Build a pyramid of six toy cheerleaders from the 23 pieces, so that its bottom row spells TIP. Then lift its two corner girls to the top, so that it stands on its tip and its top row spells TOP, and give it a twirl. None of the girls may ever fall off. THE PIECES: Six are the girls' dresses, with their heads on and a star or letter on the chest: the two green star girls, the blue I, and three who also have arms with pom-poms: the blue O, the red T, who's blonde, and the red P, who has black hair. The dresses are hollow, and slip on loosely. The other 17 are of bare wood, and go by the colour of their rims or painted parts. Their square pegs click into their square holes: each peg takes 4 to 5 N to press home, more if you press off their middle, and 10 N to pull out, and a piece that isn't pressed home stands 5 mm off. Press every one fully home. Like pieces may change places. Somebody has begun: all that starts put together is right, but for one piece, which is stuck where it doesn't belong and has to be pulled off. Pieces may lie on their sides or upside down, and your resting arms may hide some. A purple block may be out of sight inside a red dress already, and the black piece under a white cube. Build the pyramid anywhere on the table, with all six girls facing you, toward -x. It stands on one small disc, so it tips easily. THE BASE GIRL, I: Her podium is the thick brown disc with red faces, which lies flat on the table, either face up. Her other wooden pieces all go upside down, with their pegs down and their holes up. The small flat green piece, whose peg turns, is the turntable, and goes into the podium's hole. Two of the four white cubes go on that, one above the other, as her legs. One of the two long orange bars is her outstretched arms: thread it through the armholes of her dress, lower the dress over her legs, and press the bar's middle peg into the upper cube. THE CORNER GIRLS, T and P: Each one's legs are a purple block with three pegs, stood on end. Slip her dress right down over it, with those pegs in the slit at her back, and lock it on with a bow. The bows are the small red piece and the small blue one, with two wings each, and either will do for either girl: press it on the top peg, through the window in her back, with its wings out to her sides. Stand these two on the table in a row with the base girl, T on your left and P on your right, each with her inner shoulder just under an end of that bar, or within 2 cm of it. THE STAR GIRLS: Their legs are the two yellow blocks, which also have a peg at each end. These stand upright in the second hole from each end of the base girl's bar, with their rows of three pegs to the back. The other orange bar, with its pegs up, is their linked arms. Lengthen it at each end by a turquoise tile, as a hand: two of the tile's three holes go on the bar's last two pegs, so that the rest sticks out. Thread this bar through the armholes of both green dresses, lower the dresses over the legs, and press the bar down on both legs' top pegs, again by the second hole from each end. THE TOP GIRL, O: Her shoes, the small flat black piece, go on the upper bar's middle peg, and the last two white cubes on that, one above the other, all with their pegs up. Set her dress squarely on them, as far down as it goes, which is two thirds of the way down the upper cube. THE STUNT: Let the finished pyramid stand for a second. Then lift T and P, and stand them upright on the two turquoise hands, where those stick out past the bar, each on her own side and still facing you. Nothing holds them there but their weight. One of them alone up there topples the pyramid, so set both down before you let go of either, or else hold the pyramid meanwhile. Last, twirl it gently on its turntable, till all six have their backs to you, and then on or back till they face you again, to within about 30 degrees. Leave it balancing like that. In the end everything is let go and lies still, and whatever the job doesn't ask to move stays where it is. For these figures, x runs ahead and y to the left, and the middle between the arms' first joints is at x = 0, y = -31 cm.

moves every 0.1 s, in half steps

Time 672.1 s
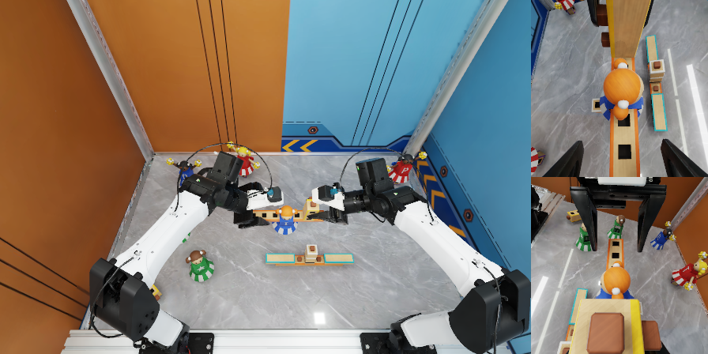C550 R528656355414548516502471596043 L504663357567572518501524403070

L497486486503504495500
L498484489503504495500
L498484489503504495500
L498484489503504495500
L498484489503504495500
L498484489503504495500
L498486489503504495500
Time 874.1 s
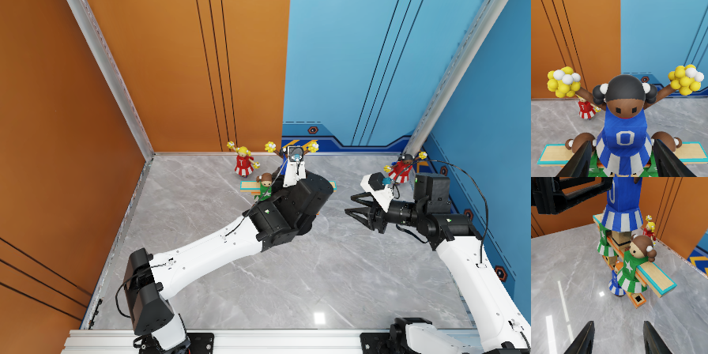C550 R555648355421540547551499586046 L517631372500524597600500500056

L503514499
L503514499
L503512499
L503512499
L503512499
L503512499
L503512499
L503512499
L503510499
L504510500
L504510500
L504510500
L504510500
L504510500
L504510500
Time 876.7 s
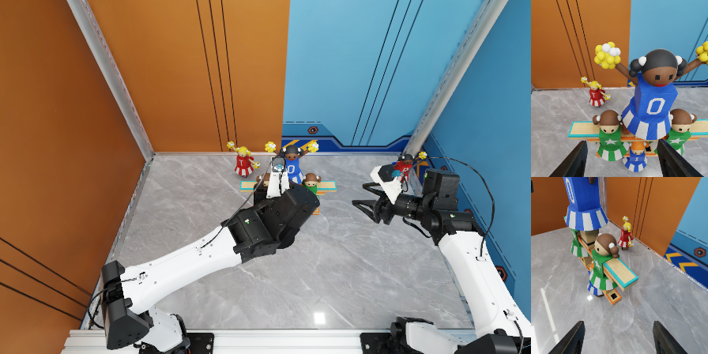C550 R563648363428538558561495579063 L507633364499530595600500501063

R570512573507534500500 L438518456486504503500
R555514559504528500500 L453514465489504502500
R555518559504528500500 L452514472488506500500
R560516562507530500500 L448522474487508501500
R572520570507534500500 L438528470485510502500
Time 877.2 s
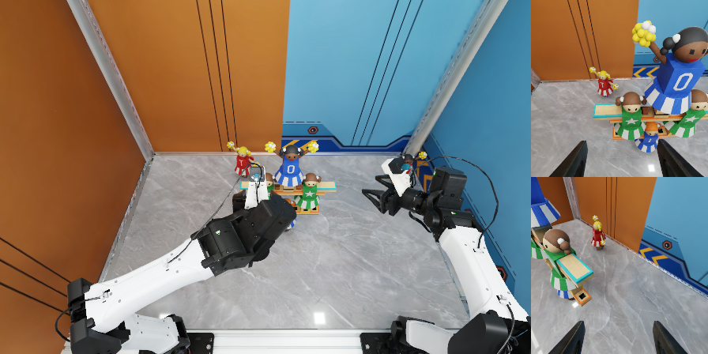C550 R575651375440536572575493566063 L495635355502536593600501498063

R577528573506536502500 L434524477486512500500
R577528573508534503500 L435524482487514499500
R574528571511534502500 L442528487486516500500
R575528569511532502500 L452528498490522501500
R575528569511532502500 L457524508494526501500
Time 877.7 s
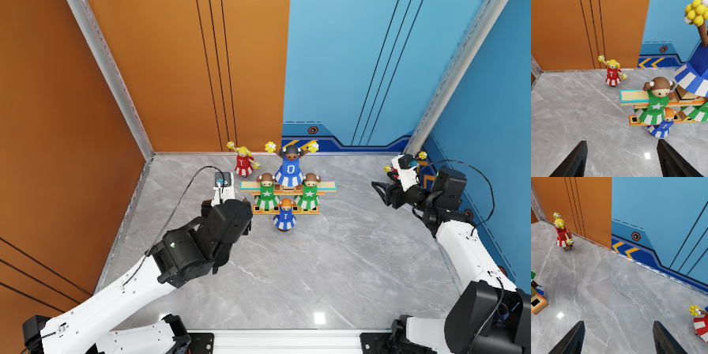C550 R587657386453534581585493552063 L480638352506542591600497495063

R574526566511532502500 L463520514500530500500
R573530563511532502500 L474506533513532499500
R574534562512530503500 L479498551522534500500
R574534562512530503500 L485490561529534499500
R575536557512530503500 L493492571531534500500
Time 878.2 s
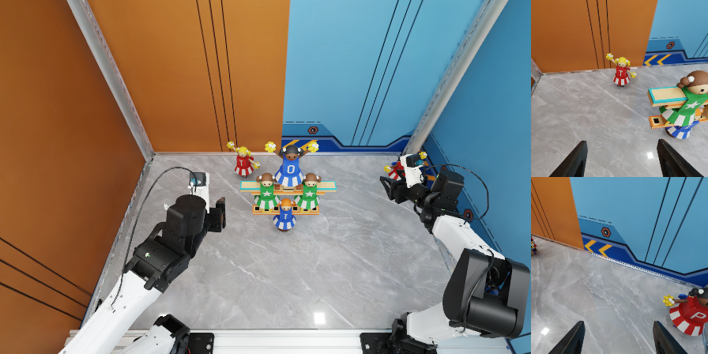C550 R602666398468531590593494535063 L464646360512540591599497488063

R573534556512528503500 L500492574532534502500
R574532555512528503500 L502494579534532503500
R555518540511522502500 L513482558529526502500
R556516538511522502500 L511486557527524503500
R560514540512522500500 L506496558525520502500
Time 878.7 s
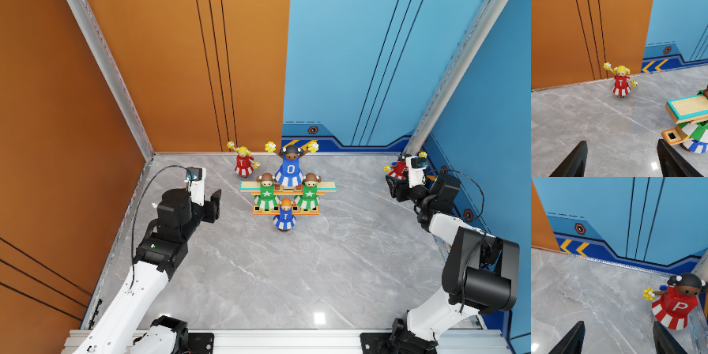C550 R612674405478528594597496524063 L461651372521533592598499479063

R571526548512524500500 L489508569525516502500
R560520540509520501500 L496508554521514501500
R561512541512522500500 L500508552521514501500
R565508544516522501500 L501504555523516501500
R576516548516526501500 L493520567521514501500
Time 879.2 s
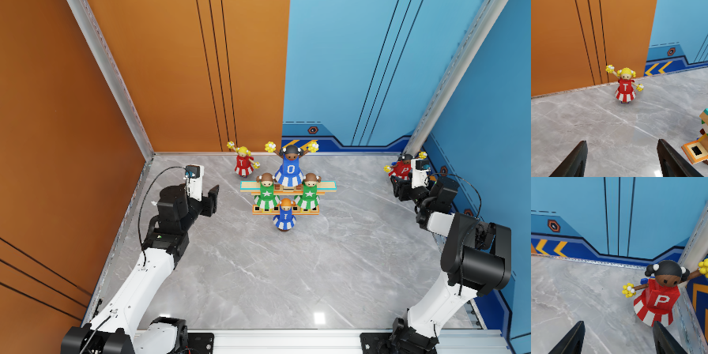C550 R622683411487526596599498513063 L457660382524529593597500475063

R562516537512522500500 L497514550518512502500
R561520531512520500500 L502514549518512502500
R561518534512520500500 L503512552518514502500
R571532538512520500500 L498530563516512501500
R560530529509518501500 L499526549513510501500
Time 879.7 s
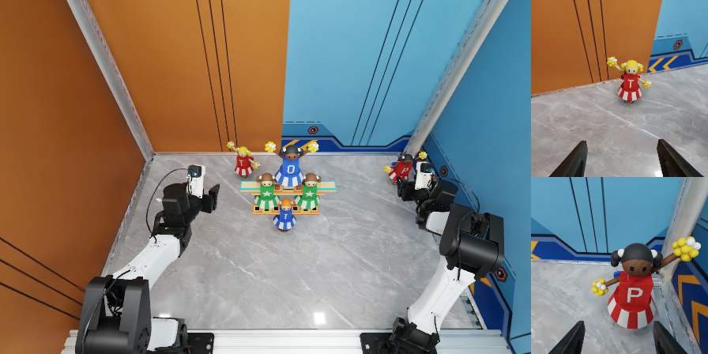C550 R632692416497525597600500503063 L456672392526530592596499473063

R539518518504512500500 L507518552513510501500
R519500512504508498500 L511514557516510501500
R510492511504504498500 L511526571513510501500
R508496510 L510510563513508501500
R508496510 L516494567516508501500
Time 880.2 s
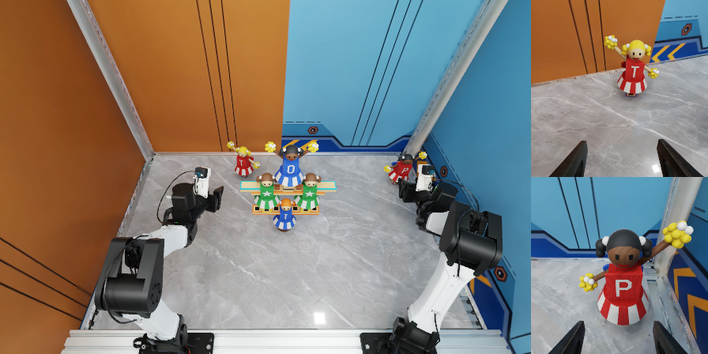C550 R634694417498526597600501501063 L457685401528533590596497471063

R508496510 L524486574519508500500
R508496510 L533500585517508499500
R508496510 L526502564514508500500
R508496510 L533504559512506500500
R507498507 L536500566514506500500
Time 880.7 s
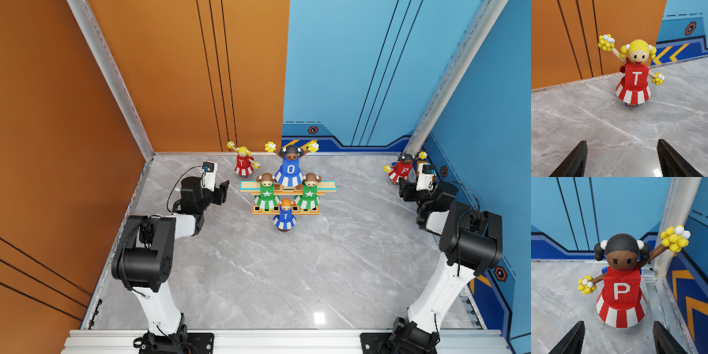C550 R635693417499525597600501501063 L461689412531532590595498468063

R507502504 L542500576514504500500
R505504503 L541510569513504499500
R503504502 L534508558511504498500
L527502550511502498500
L523496543511502498500
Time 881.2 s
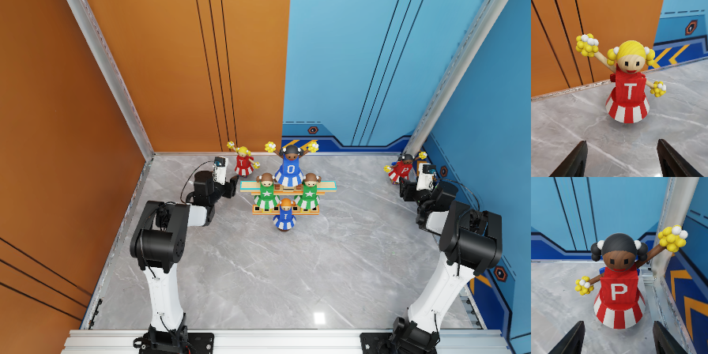C550 R635694418500525597600500500063 L468694421533530589594498466063

L521496535511502498500
L518496531511502498500
L518498528508502498500
L516498527508502498500
L516496527508504498500
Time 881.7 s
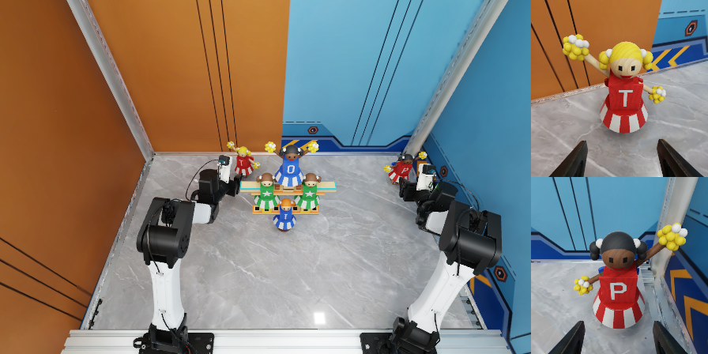C550 R636694418500525597600501499063 L472695425534529589594499465063

L514500526508504498500
L515502524508504498500
L513500520508504498500
L511494516508502498500
L509490515508502498500
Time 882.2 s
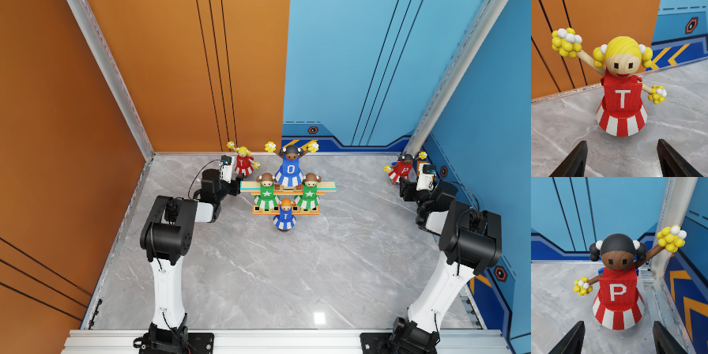C550 R636694418500524597600500499063 L473697426535530589593498464063

L506488516508502498500
L506488516508502498500
L505488515508502498500
L505490515508502498500
L505490515508502498500
L505492515508502498500
L505492515508502498500
L506492513508502498500
L506490513508502498500
L505492515508502498500
L506492513508502498500
L506492513508502498500
L506492513508502498500
L506492513508502498500
L506492513508502498500
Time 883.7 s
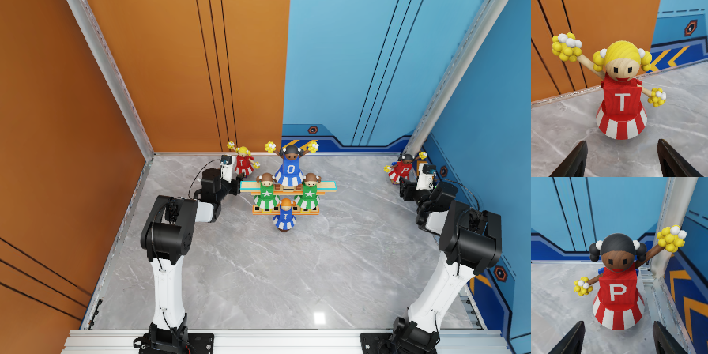C550 R636694418500524597600500499063 L473696427535528590593499464063

L504494512506502499500
L503494507
L502494504
L502496501
L502496501
L502496501
hold
R500506512497500501500 L506500516
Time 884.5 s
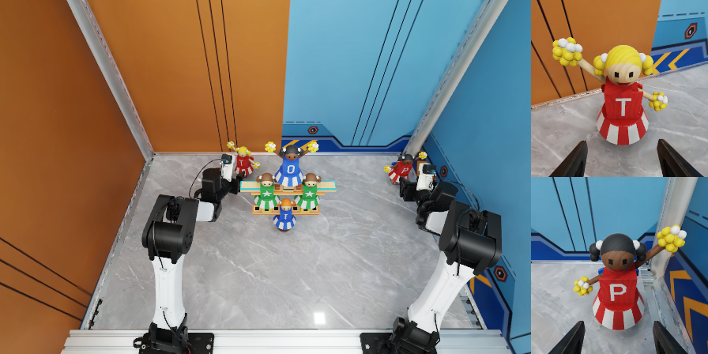C550 R636694418501524597600500499063 L473696429535526590593499464063

R499512523 L513504527
R500516533 L517508537
R495520535494500501500 L519518533498500499500
R491518525493498503500 L512520522
R490514522494498501500 L508522517
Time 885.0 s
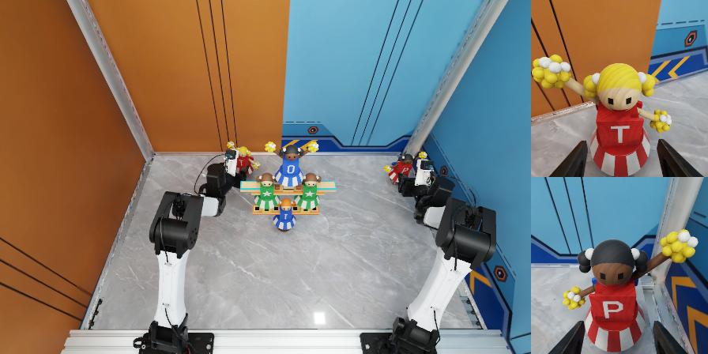C550 R637695424501524597600500499063 L477695435536523590593499463063

R494512520 L504520517494498501500
R495514516 L502518515494498501500
R491516513 L503520514494500501500
R491516513 L502522511492500502500
R492512516 L504522512492500502500
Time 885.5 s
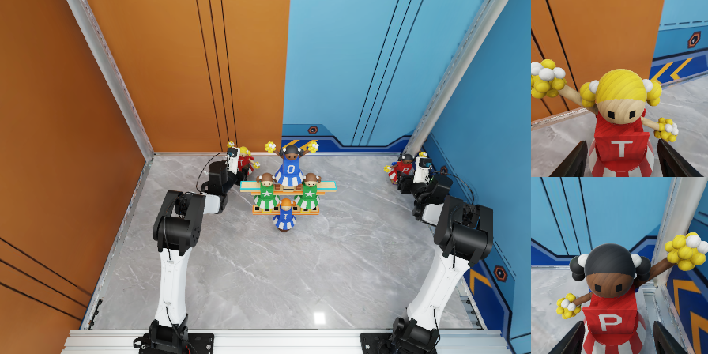C550 R637696428501524597600500499063 L478696438536522591593500463063

R491512513 L504520509492500502500
R490510512 L504518509
R491510513 L505518510494500501500
R492510509 L503520507
R492510505 L501520503
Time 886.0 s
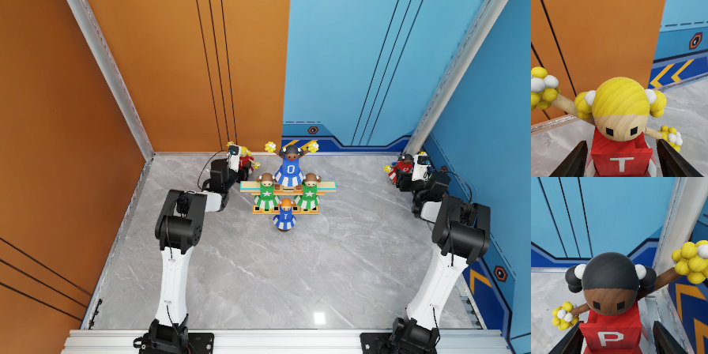C550 R637696430501524597600499500063 L479696441536522591593500463063

R493512500 L498520499494498501500
R493512500 L498516499
R493510500 L498516499
R493510500 L498516499
R493512500 L498516499
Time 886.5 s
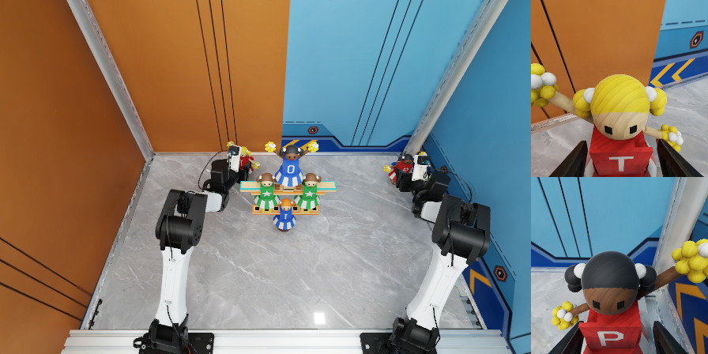C550 R637696430501524597600499499063 L479696441536522591593500463063

R493510500 L498514499
R493510500 L498512499
R493510500 L498508499
R493510500 L499508497
R493510500 L499508497
R493508500 L498508499
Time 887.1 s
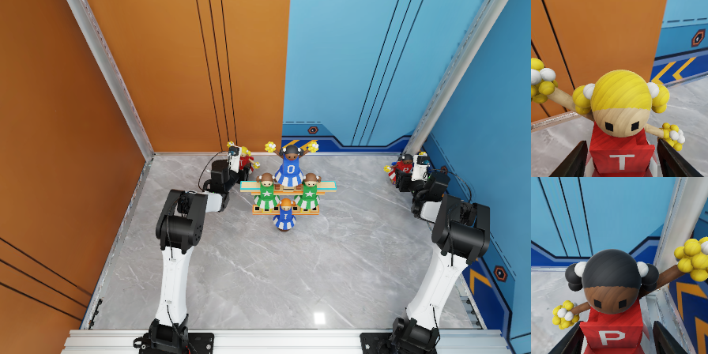C550 R636696430501525597600499500063 L479697441536523591593500464063

R494508501 L499508497
R497504501 L499508497
L499508497
L499508497
L499508497
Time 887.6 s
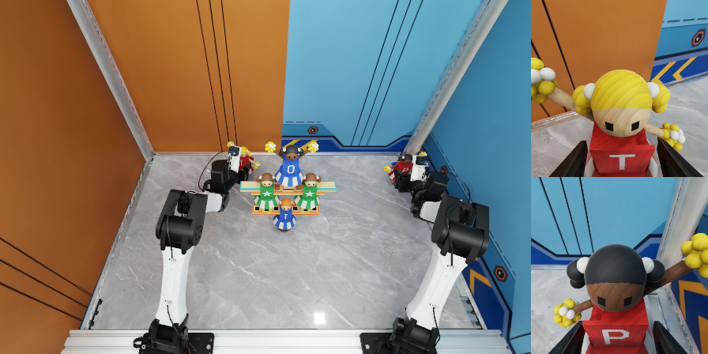C550 R636697430500526597600500500063 L479697441536523591593499464063

L499508497
L501508498
L500506500
L500504500
hold
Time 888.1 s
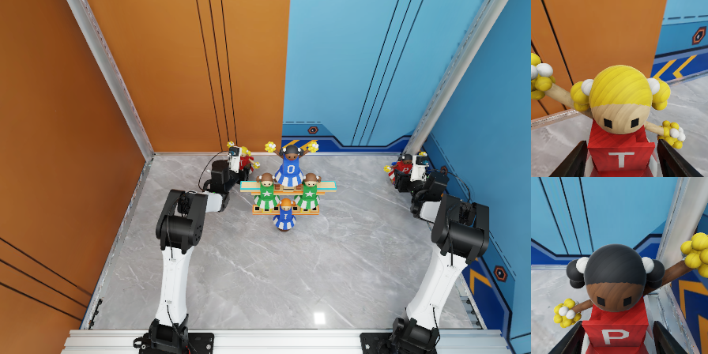C550 R636697430500526597600500500063 L479698441536524590593499464063

hold
hold
R500500500503500499460 L500502500500500500460
R500500500503500499460 L500500500500500500460
R500500500503500499460 L500500500500500500460
R503500499501500498461 L500500500500502500461
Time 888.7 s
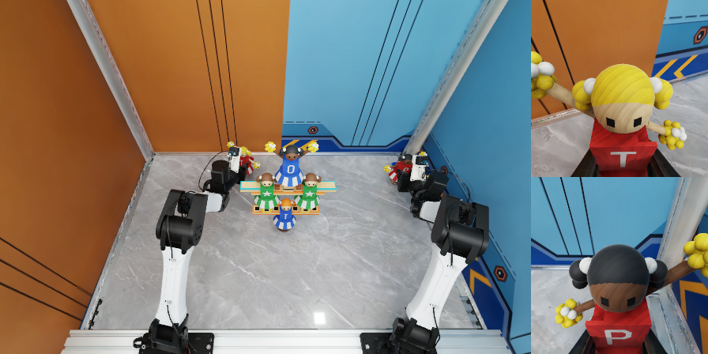C550 R636697430500526597600500500040 L479698441535524591593499464040

R503500499501500498461 L500500500500502500460
R503500499501500498461 L500500500500502500460
R501484487499500502490 L498482489497502501490
R501468477496500502490 L492466479
R492438457497502501490 L480434457498498499490
R482408439500504500490 L471404434503494499490
R464400434506504499490 L460398422508488498490
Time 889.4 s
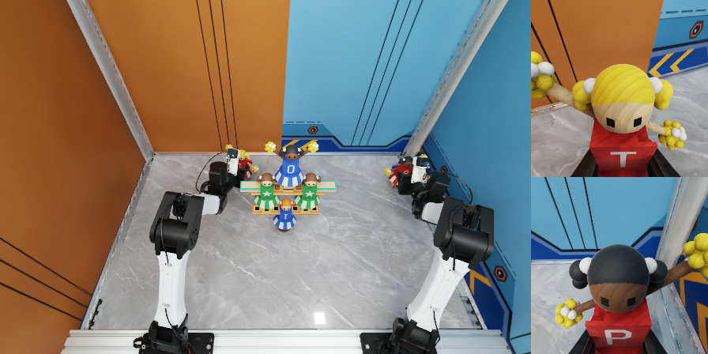C550 R634696426500531595600502499040 L478697435535529589593498464040

R457394444513506494490 L452394427517482496490
R449398453519506493490 L448392433525480494490
R437418457519504493490 L447404435527476496490
R436428459520504494490 L447410435529476495490
R438430460523506493490 L445414434532474494490
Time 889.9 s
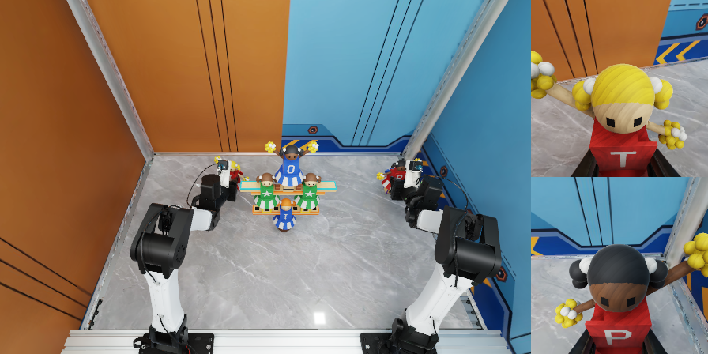C550 R621691414502534594600502497040 L469696416523534591597499476040

R462424474526506493490 L462410459532480494490
R464422475528506494490 L465414459532480494490
R462424474529506492490 L469416452532480494490
R450432463528506494490 L463426431529478495490
R458430473527504496490 L472424451528482494490
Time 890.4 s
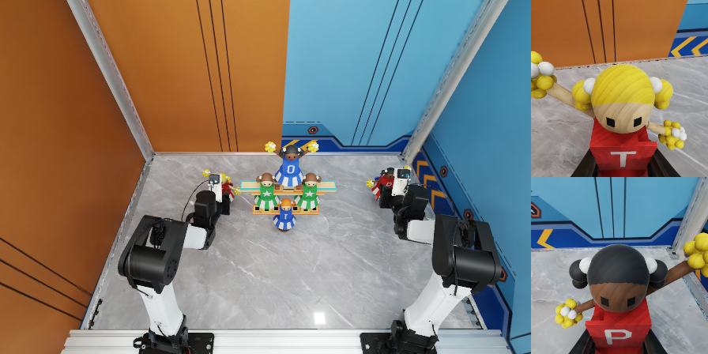C550 R610693407503534594600501496040 L461697403511534593599500488040

R459430471527504496490 L476422452528482494490
R459432467527508496490 L478424446528480494490
R450438456525508497490 L474434426527478496490
R439440451524506499490 L481440429525478494490
R444440450524508499490 L489442439528480494490
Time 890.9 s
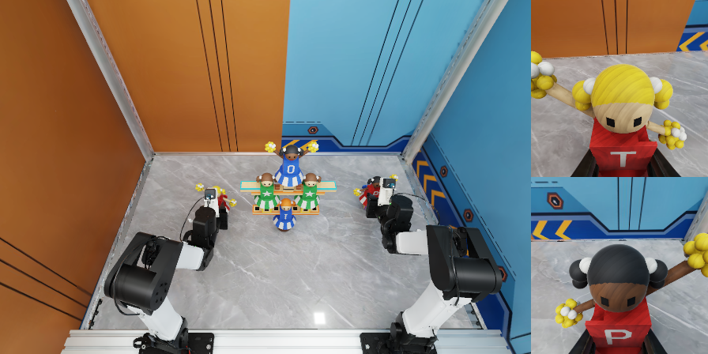C550 R598695399503535594600500497040 L458697390503533594600501497040

R454440449524510499490 L496442447526482493490
R456438450526510500490 L507448459526486493490
R454440449525510502490 L514454471523490493490
R456440453525510502490 L518458479521494492490
R452444455527508503490 L522464483519498493490
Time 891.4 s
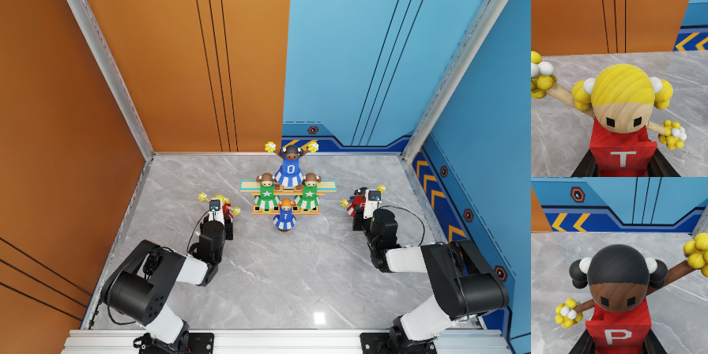C550 R584696388504535594600498497040 L462697381499531595600502501040

R454448461526508504490 L525470487517498492490
R466450469525508506490 L521474492516500494490
R473452478525508506490 L511474498513500494490
R481452485523508508490 L501476498510500495490
R481456488523506508490 L501476498510500495490
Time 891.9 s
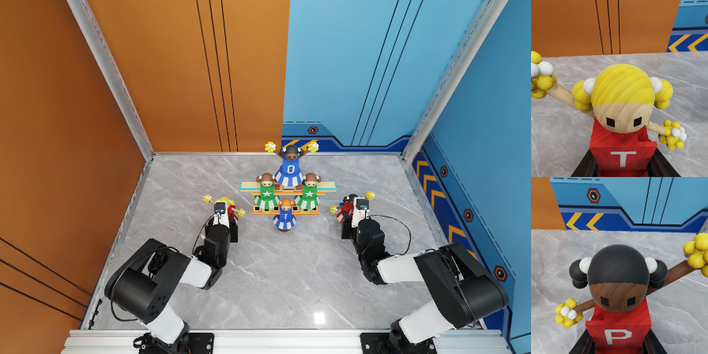C550 R573696381503532595600497498040 L466697379500529596600502499040

R489460491521504508490 L499476497510500495490
R493466493517504506490 L499476497510500495490
R494472494516502505490 L499476497510500495490
R492476495514502504490 L500476500510500495490
R492478495513500506490 L500476500510500495490
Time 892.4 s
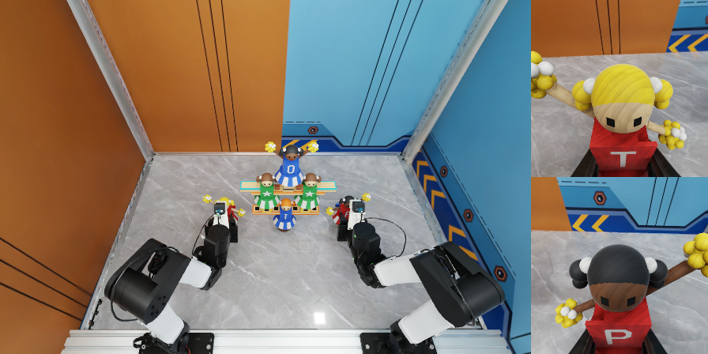C550 R570696379502530595600498499040 L466697379500529596600502499040

R493476496513500506490 L500476500510500495490
R493474496513500506490 L500476500509500496490
R494476494511500505490 L500476500509500496490
R498476496511502505490 L502476501509500496490
R502476497511502505490 L502476501509500496490
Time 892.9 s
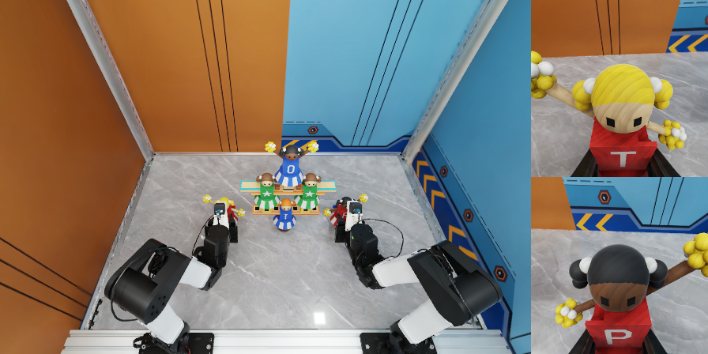C550 R568697379500530595600498501040 L466697379501528596600501499040

R504476498511504505490 L500476500509500496490
R504476498511502505490 L499476502509500496490
R506476499511502505490 L499476502509500496490
R506476499511502505490 L499476502509500496490
R506476499511502505490 L499476502509500496490
R506476499511502505490 L499476502509500496490
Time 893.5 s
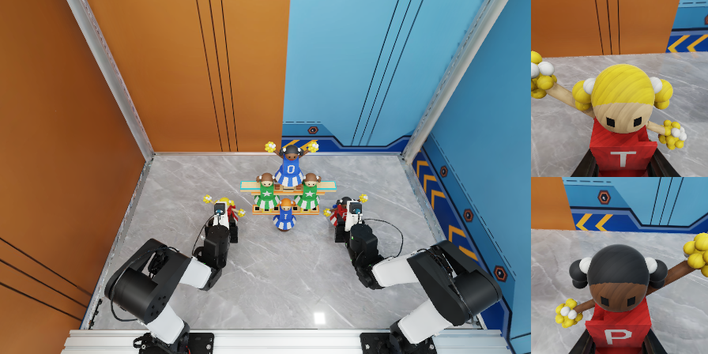C550 R568697379500530595600498500040 L466697379501528596600501499040

R506476499511502505490 L501478503509500496490
R506476499511502505490 L502478501508500495490
R504476500511502505490 L502480501507500497490
R503476502510502504490 L500484500
R502478501508502503490 L499486502
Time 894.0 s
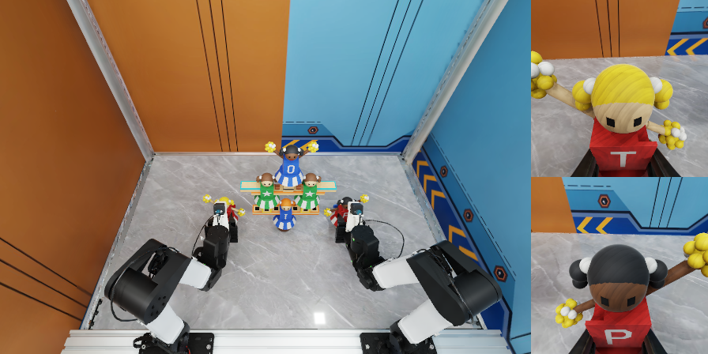C550 R568696378500528596600499500040 L467696379501527596600501499040

R502482501506502502490 L499486502
R503484502506502502490 L499484502
R502484501506502502490 L502486501
R502484501505502503490 L502486501
R502486501 L500486500
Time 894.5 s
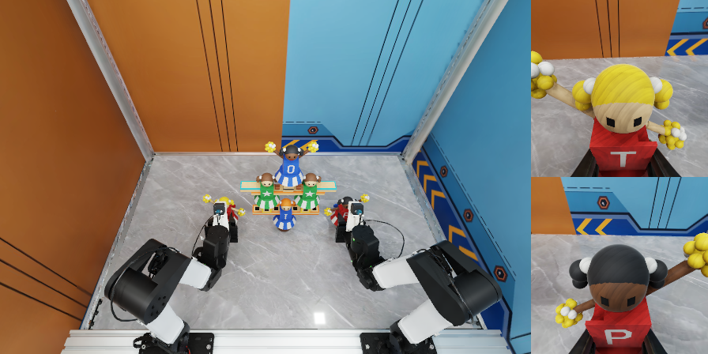C550 R568695378501527596600499500040 L467696379501526596600501499040

R502486501 L499486502
R502486501 L499486502
R502486501 L499486502
R502486501 L499486502
R502486501 L500486500
R502486501 L502486501
R502488501 L502490501
R502492501 L500494500
R500494500 L499494502
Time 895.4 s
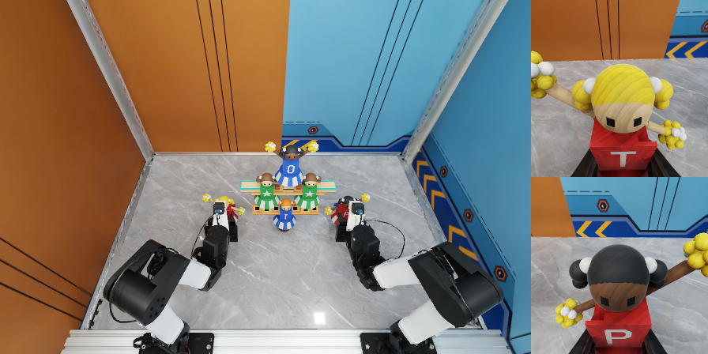C550 R568694378501526596600500499040 L467695379501525597600500499040

R500496500 L499494502
R496496502504502500490 L505496503504498498490
R490498505506502502490 L511496505505496496490
R482506505 L517504506504496498490
R480518506500502500490 L519516507
R475518506 L521518508498494499490
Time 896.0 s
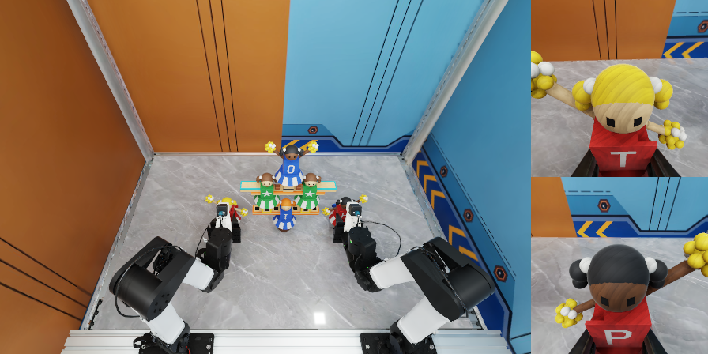C550 R566696378502526597600499499040 L469697379501525597600500499040

R472508506500502500490 L524508511498494499490
R467500510 L527498513501494498490
R466498509 L529502511
R469502508 L525512509497494501490
R471502508 L522514507496494502490
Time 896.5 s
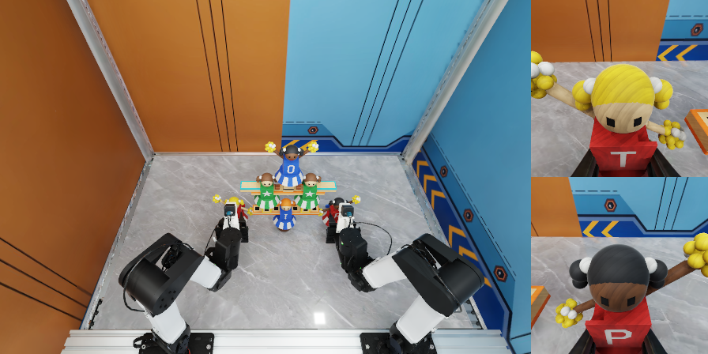C550 R560696378501525597600500499040 L476696379502523597600499499040

R476504508 L516512508496496502490
R480506506 L515512507496496502490
R481508504 L513512506496496502490
R481510504497500498490 L517514504496498502490
R479510503 L519512503
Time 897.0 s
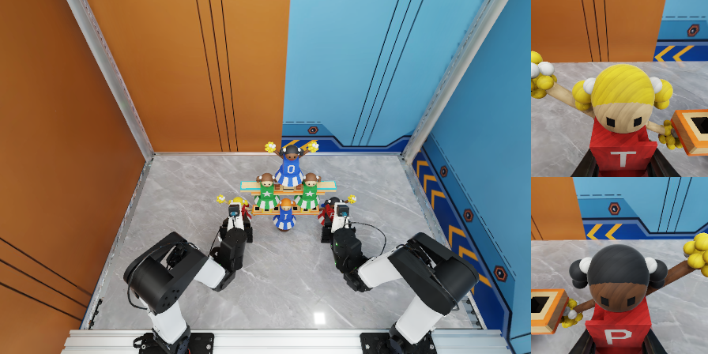C550 R557695378501523597600501499040 L478696379502522597600498499040

R483512504495498497490 L516512505
R486512503495498497490 L513510506
R485512505495496497490 L510510506
R485512505495496497490 L507508507
R486512503495496497490 L507510507
R486512503495496497490 L507508507
R486512503495496497490 L507508507
R486512503495496497490 L507508507
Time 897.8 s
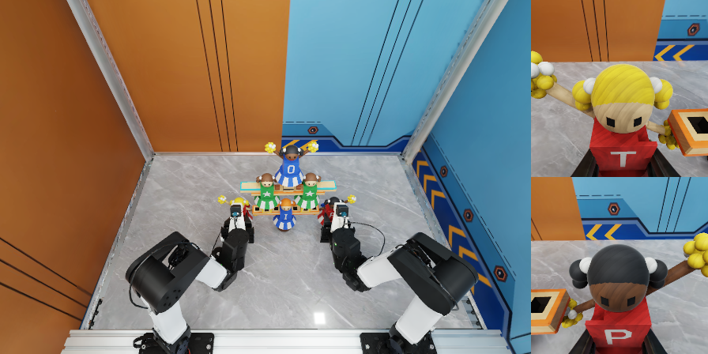C550 R557695378502523597600501498040 L479696379501522597600499499040

R486512503495496497490 L507508507
R488512504495496497490 L507508507
R492510502 L506510506
R497506501 L501512503
R499504502 L498510499
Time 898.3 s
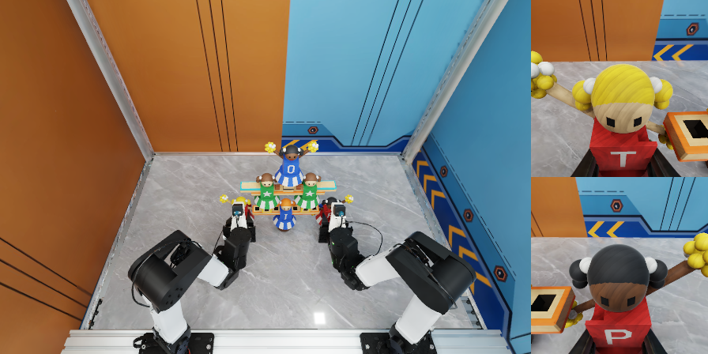C550 R555696378501525597600500499040 L481696380501523597600499499040

R499504502 L497506498
L498504499
L496504500
L496504500
L496504500
L496504500
L496504500
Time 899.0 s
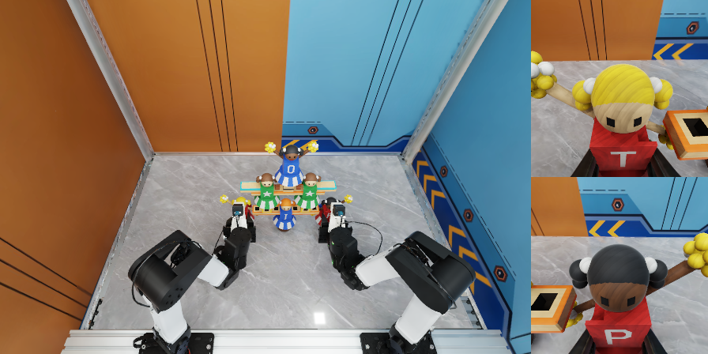C550 R555697378500525597600500500040 L481697380501523597600499499040

L496504500
L497504501
L498504499
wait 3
R498500499500502500490 L503502499
R494502498 L506504499497498501490
